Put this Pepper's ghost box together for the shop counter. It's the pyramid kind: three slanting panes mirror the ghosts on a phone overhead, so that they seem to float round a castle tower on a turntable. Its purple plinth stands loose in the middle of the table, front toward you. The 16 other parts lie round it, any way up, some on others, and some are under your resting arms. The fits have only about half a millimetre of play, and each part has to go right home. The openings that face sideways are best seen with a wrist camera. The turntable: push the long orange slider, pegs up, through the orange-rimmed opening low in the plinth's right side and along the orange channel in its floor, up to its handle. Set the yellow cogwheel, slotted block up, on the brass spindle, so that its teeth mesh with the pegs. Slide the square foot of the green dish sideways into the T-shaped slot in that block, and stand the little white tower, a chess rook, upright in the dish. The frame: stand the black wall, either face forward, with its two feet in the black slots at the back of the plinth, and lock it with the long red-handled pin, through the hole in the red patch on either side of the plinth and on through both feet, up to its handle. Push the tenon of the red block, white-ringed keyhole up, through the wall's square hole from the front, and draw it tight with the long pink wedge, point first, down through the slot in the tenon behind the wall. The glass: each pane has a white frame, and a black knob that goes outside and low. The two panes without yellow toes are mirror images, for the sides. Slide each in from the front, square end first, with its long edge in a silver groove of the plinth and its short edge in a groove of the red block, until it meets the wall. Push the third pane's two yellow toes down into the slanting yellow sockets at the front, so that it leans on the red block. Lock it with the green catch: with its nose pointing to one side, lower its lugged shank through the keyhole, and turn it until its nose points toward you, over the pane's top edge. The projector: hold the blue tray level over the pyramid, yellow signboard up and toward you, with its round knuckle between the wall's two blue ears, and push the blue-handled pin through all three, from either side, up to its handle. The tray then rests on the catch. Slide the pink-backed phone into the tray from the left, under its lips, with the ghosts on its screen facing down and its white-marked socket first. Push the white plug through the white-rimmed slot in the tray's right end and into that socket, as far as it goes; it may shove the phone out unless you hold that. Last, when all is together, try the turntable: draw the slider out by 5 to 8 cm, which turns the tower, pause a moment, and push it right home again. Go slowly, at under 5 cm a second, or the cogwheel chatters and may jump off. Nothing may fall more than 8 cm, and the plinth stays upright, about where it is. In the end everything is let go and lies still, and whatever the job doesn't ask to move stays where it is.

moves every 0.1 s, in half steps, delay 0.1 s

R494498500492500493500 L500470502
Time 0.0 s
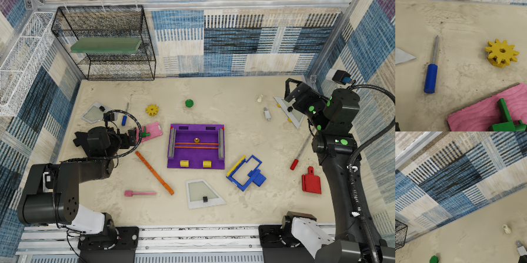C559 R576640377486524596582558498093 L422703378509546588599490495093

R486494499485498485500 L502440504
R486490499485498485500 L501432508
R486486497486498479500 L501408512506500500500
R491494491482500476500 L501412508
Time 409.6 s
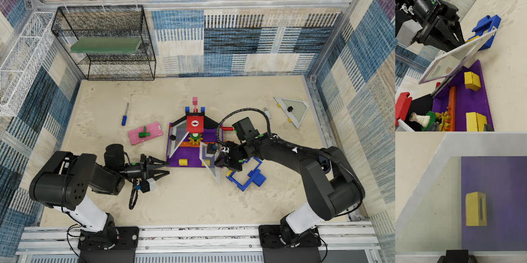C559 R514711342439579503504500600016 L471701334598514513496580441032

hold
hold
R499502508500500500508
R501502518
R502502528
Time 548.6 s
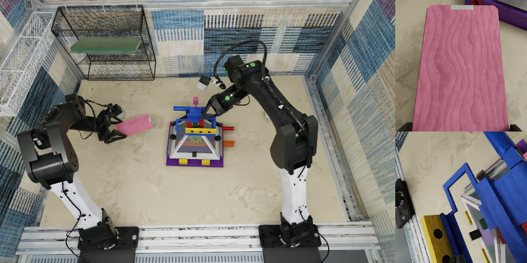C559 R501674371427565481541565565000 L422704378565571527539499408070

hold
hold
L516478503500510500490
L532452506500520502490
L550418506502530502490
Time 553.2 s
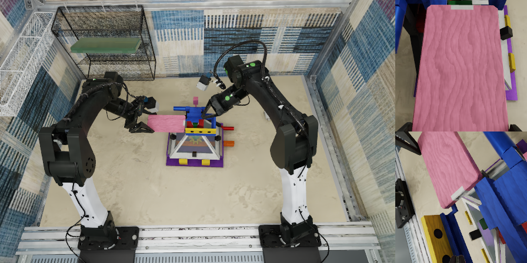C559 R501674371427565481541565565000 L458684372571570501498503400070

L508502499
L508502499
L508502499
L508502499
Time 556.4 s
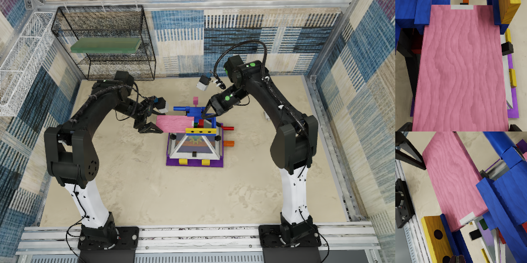C559 R501674371427565481541565565000 L467684372571570500497503400070

L530500500
L530500500
L532500501502500500490
L532500501
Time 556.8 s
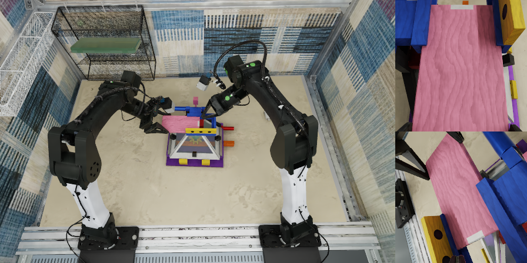C559 R501674371427565481541565565000 L472684372572570499497503400070

L532500501
L532500501
L532500501
L532500501
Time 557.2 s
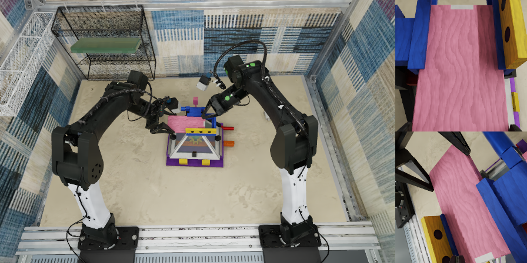C559 R501674371427565481541565565000 L477684371572570500497503400070

L530502500500500500490
L524502502
L520502502
L520502502
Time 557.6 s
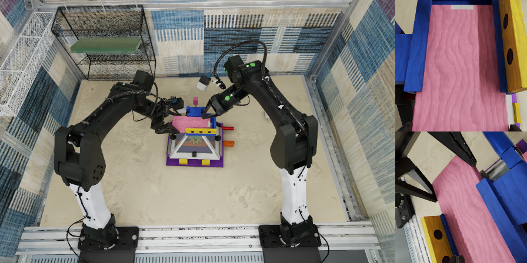C559 R501674371427565481541565565000 L481684371572570500497503400070

L520502502
L518502503
L518502503
L516502503
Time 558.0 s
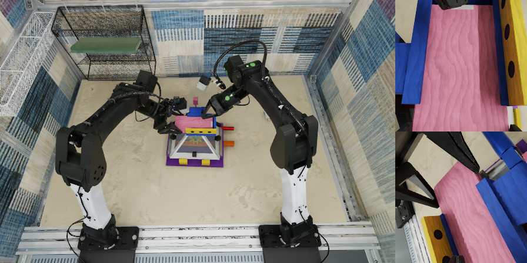C559 R501674371427565481541565565000 L483684371571570500498503400070

L514502503
L510502503
L508502503
L508502503
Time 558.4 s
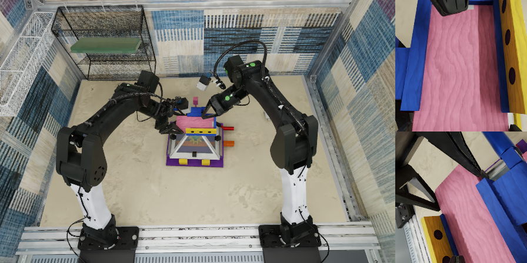C559 R501674371427565481541565565000 L484684371571570500498503400070

L508502503
L508502503
L506502502
L506502502
L506502502
L506502502
L506502502
L506502502
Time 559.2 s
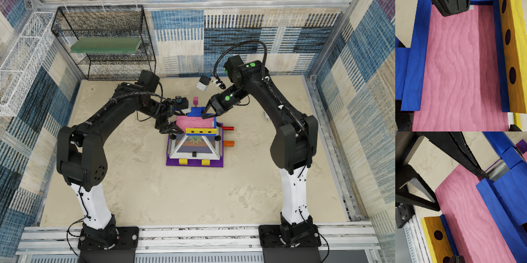C559 R501674371427565481541565565000 L485684371571570500498502400070

L506502502
L504502502
L504502502
L504502502
L504502502
L506502500
R523490520506508494540 L504502502
R543478539511516489540 L504502502
R539478537511514489532 L504502502
R550470548517518487507 L504502502
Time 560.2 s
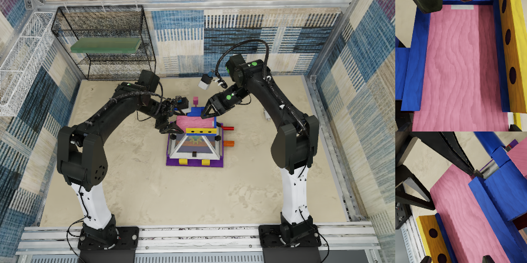C559 R503673374428567484544562565040 L485684371571570500498502400070

R556474549517520483500 L504502502
R560476549518522481500 L504502502
R570484556520526481500 L504502502
R574498558520528479500 L504502502
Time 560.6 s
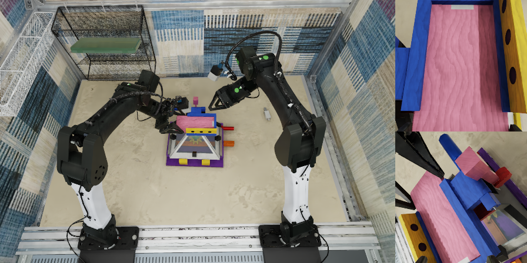C559 R511671381432573495554555564045 L485684371571570500498502400070

R572504558522526480500 L504502502
R570512556525526482500 L504502502
R568514555527524482500 L504502502
R570514556531524484500 L504502502
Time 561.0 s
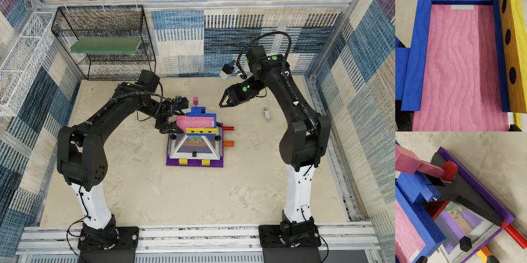C559 R522678388439579505567547558045 L485684371571570500498502400070

R550494550529518488500 L504502500
R552494548531520488500 L504502500
R556496549531520486500 L504502502
R566508547531524484500 L504502502
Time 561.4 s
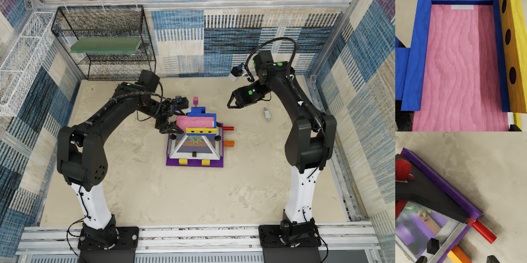C559 R531685393446583515575539554045 L485684371571570500498502400070

R555494544529520488500 L504502502
R559494545531522488500 L504502502
R563492543533522487500 L504502502
R575500542533526485500 L504502502
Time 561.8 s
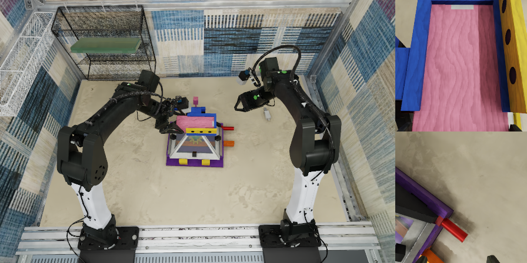C559 R539693395454585524582531548045 L485684371571570500498502400070

R559486541531520488500 L504502500
R561486539531522486500 L504502500
R565488535533524485500 L504502502
R578496530533528483500 L504502502
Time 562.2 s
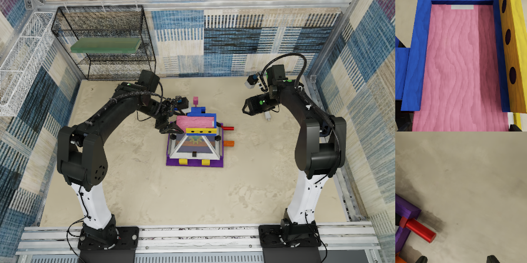C559 R548699397462586533588523542045 L485684371571570500498502400070

R564484533529522486500 L504502502
R568482533531524486500 L504502502
R570484530533526485500 L504502502
R577492518531528484500 L504502502
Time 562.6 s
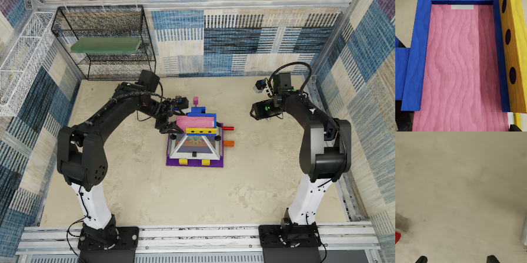C559 R558705397471587541593515533045 L485684371571570500498502400070

R564480525529524486500 L504502502
R558470529531520486500 L504502502
R548464528531518488500 L504502502
R547466520529518488500 L504502502
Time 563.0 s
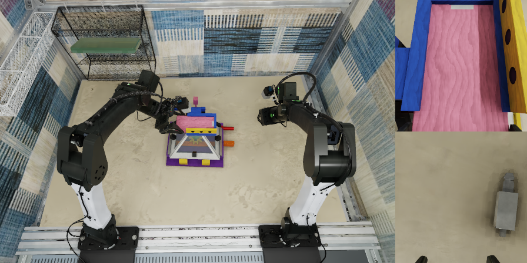C559 R567710395481586547597508525045 L485684371571570500498502400070

R545466520527518490500 L504502502
R538464521525516490500 L504502502
R534460523525514492500 L504502502
R532460523523512492500 L504502502
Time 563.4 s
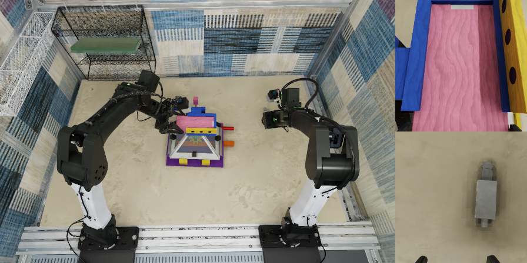C559 R571712394486585551598504519045 L485684371571570500498502400070

R530460520523512492500 L504502502
R530462520521512492500 L504502500
R529462518521510494500 L504502502
R522458522521508494500 L504502502
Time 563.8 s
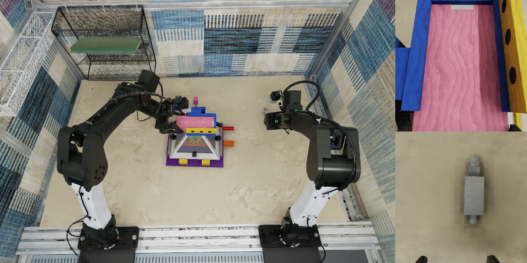C559 R574713393490584553599502516045 L485684371571570500498502400070

R518456522518508495500 L504502502
R514454523518506495500 L504502502
R512456521518506495500 L504502502
R512456521518506495500 L504502502
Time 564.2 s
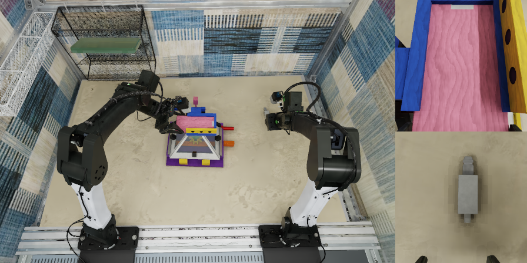C559 R575714393491584554599501515045 L485684371571570500498502400070

R512456521518504495500 L504502502
R511460519514504497500 L504502502
R507476515510502499500 L504502500
R506492506 L504502502
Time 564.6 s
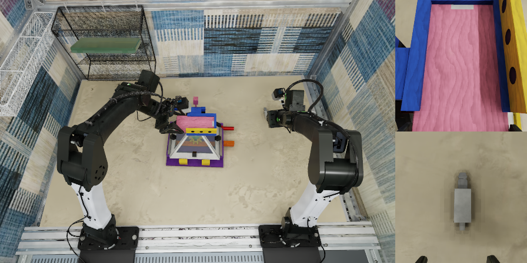C559 R576708395493580560599499514045 L485684371571570500498502400070

R502498504 L504502502
L504502502
L504502502
L504502502
R494524520 L504502502
R491542533 L504502502
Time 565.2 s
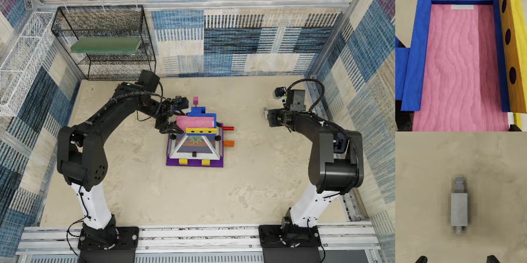C559 R576708396493579561599499513045 L485684371571570500498502400070

R489544535 L504502502
R491552535 L504502502
R491544535 L504502502
R489540539 L504502500
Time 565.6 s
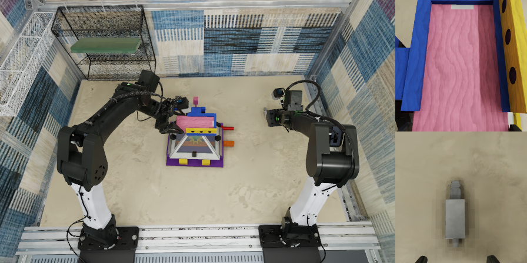C559 R577713400494580560599499512045 L485684371571570500498502400070

R488536531 L504502500
R486534525 L504502500
R488530521 L504502502
R488530521 L504502502
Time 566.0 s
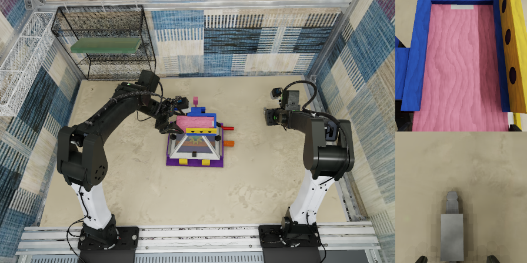C559 R577717403494579561599499512045 L485684371571570500498502400070

R489528517 L504502502
R487530517 L504502500
R487530517 L504502502
R487530517 L504502502
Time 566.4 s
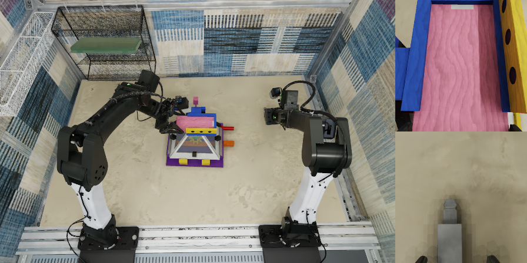C559 R577719406494579562599499512045 L485684371571570500498502400070

R487528511 L504502502
R487524507 L504502502
R488520505 L504502500
R488518505 L504502502
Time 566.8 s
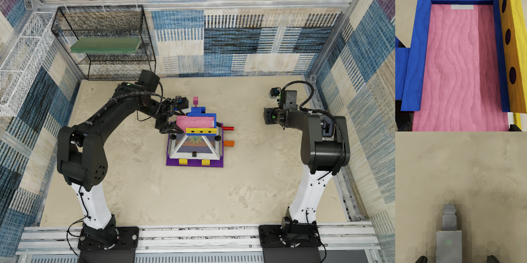C559 R577720407494578562599499512045 L485684371571570500498502400070

R488520503 L504502502
R490518501 L504502502
R494512500 L504502502
R498504502 L504502502
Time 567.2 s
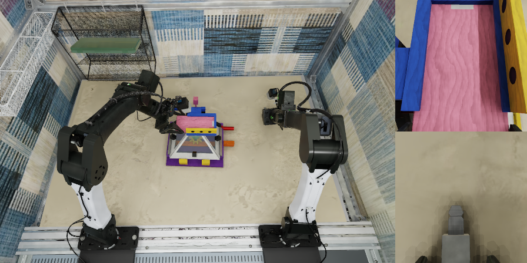C559 R575723407493579561599499513045 L485684371571570500498502400070

L504502500
L504502502
L504502502
L504502502
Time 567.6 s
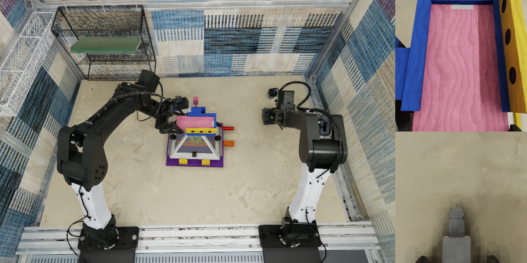C559 R575722408493579561599499513045 L485684371571570500498502400070

L504502502
R502502500500500500460 L504502502
R502500500500500500460 L504502502
R502500502500500500475 L504502502
R502500500500500500481 L504502502
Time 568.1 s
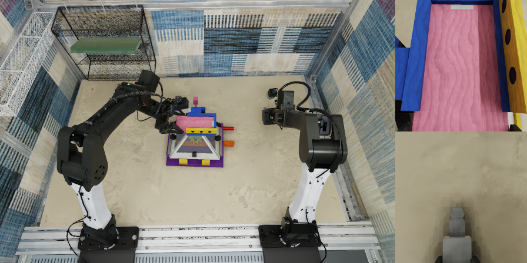C559 R575723407493579561599499513019 L485684371571570500498502400070

R502500500500500500481 L504502502
R502500500500500500481 L504502502
L504502502
L504502502
L504502502
L504502502
L504502502
L504502502
L504502502
L504502502
L504502500
R496476500500498500490 L504502502
R492452497498494498490 L504502502
R477442488494482496490 L504502502
R462434479492468493490 L504502502
R444434470492456493490 L504502502
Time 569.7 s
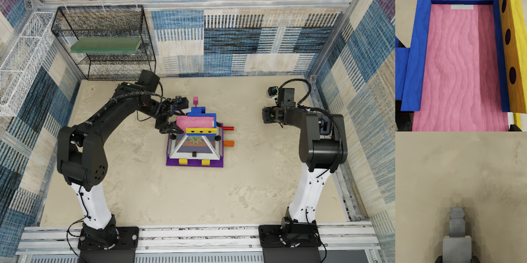C559 R575721408493580559599498514019 L485684371571570500498502400070

R433438465492446493490 L504502500
R427446456492442495490 L504502502
R428450450492440495490 L504502502
R430448446492440497490 L504502502
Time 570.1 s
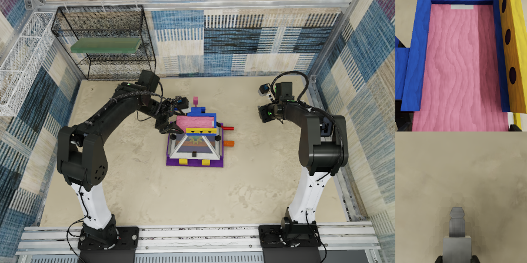C559 R568715405485583553594495534019 L485684371571570500498502400070

R430442446494440498490 L504502502
R430436444496440500490 L504502502
R428436440498438502490 L504502502
R429434434498438504490 L504502502
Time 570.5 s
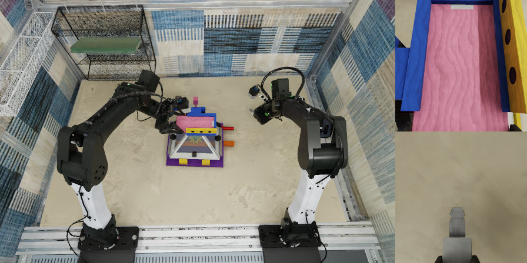C559 R558711399473586543580495560019 L485684371571570500498502400070

R431434430498438504490 L504502500
R432432426498438506490 L504502500
R434428425499438508490 L504502502
R434426419499438510490 L504502502
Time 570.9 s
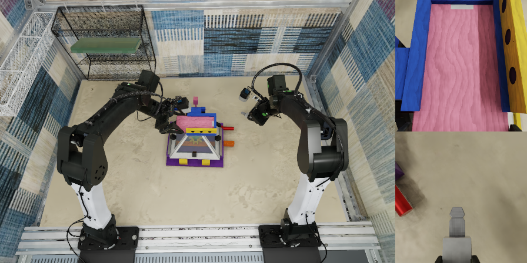C559 R549705393462587532560496580019 L485684371571570500498502400070

R436426415501438512490 L504502500
R437424411501438514490 L504502502
R437422407501440516490 L504502502
R439422409501442516490 L504502502
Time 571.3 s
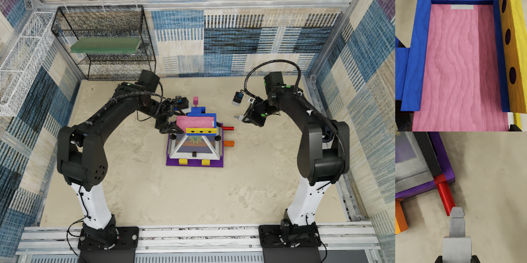C559 R541698384453586521536497593019 L485684371571570500498502400070

R441422409501446518490 L504502502
R446432422501456516490 L504502500
R453442432499466514490 L504502502
R460452445499476512490 L504502502
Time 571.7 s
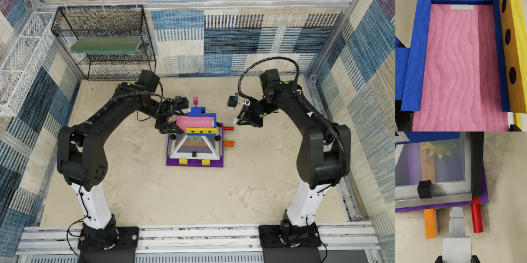C559 R534691377445583511514496599019 L485684371571570500498502400070

R468458453497482512490 L504502502
R475460460497488510490 L504502500
R477462466497490510490 L504502502
R472466468497492510490 L504502502
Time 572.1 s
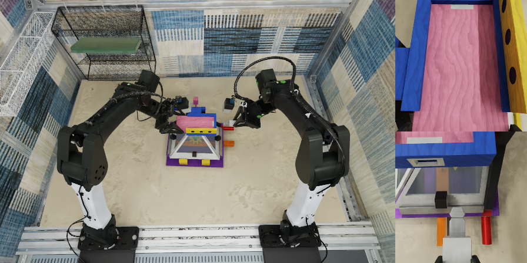C559 R530689374443582507507496600019 L485684371571570500498502400070

R470468470497494510490 L504502502
R470470470497496508490 L504502502
R476470472497496508490 L504502502
R484470475497498508490 L504502502
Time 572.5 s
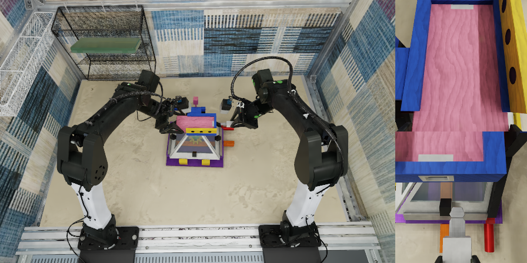C559 R528689372443582506504496600019 L485684371571570500498502400070

R490470477497498508490 L504502502
R492470477497500508490 L504502502
R492470477497500508490 L504502502
R492470477497500508490 L504502502
R492474479497498508490 L504502502
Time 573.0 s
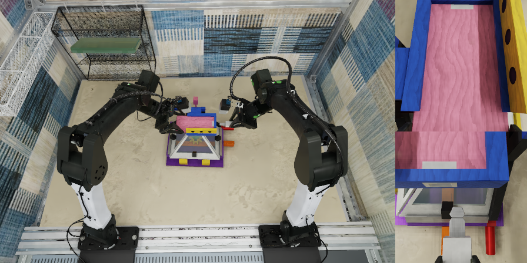C559 R527687372442581506504496600019 L485684371571570500498502400070

R493484483498498506490 L504502502
R495496486 L504502502
R499504492 L504502502
R500506494 L504502502
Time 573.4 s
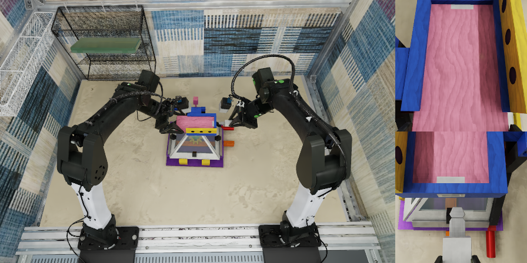C559 R526684370440579506504495600019 L485684371571570500498502400070

R500506496 L504502502
R502506498 L504502502
R502504498 L504502502
L504502502
L504502502
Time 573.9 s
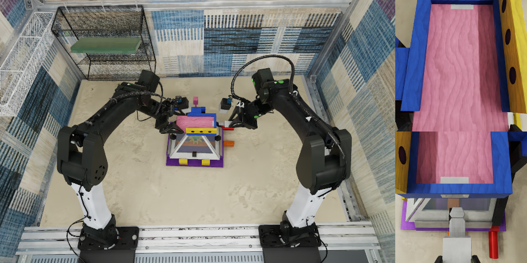C559 R526684370440579505503496600019 L485684371571570500498502400070

L504502500
L504502502
L504502502
R496500502 L504502502
R492500501498500498490 L504502500
R488500501 L504502502
R486500503 L504502502
R488500505 L504502502
R489500509 L504502502
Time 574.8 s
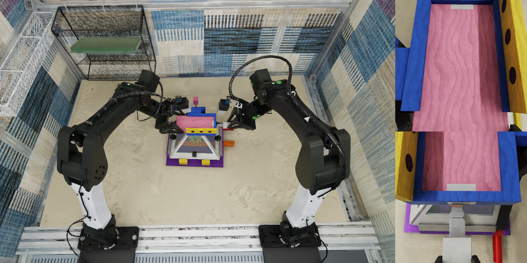C559 R524685369440580503503498600019 L485684371571570500498502400070

R491500511 L504502502
R489500513 L504502502
R487500511 L504502500
R483500511 L504502502
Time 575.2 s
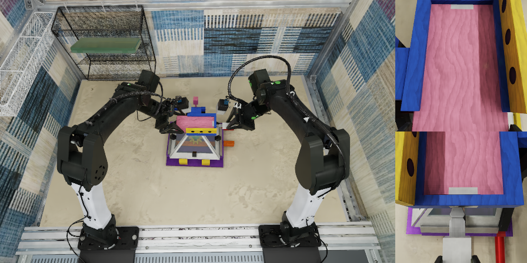C559 R523685368440580503504499600019 L485684371571570500498502400070

R483498511 L504502502
R483498511 L504502502
R483498511 L504502500
R483498511 L504502502
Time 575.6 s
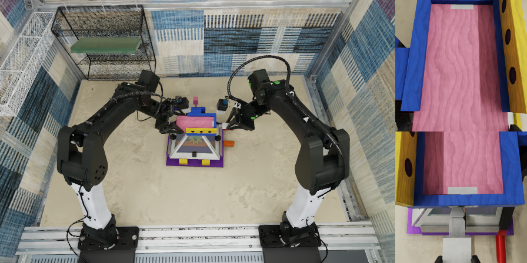C559 R523685368441580503505500600019 L485684371571570500498502400070

R483498513 L504502502
R483498513 L504502502
R485498511 L504502500
R487502509 L504502502
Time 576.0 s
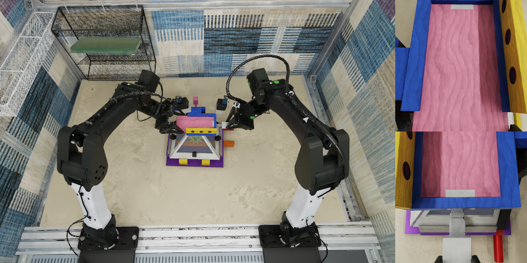C559 R523684369442581504504498600019 L485684371571570500498502400070

R496504504 L504502502
L504502502
R506502500 L504502502
R508502501 L504502500
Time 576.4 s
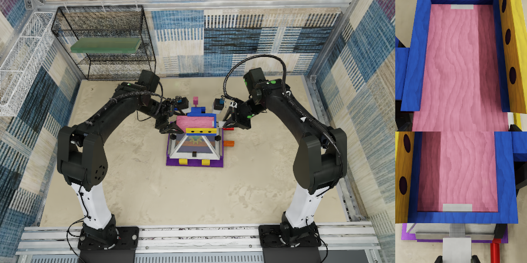C559 R520684369440580504503497600019 L485684371571570500498502400070

R508502501 L504500502
R506502500 L504502502
R504502498 L504502500
R504502500 L504502500
R504502500 L504502502
R504502500 L504502502
R504502500 L504502500
